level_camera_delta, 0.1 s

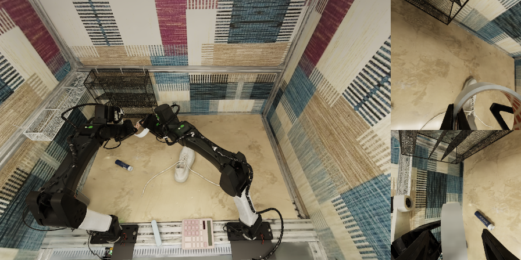R -234 591 506, -78 44 45, 52 85 6, 66. L -299 620 504, 31 73 61, 86 -49 16, 5. Camera 884, -1 78 63, 100 1 0

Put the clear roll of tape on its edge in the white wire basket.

R499498500501500501458 L500500500500500500495
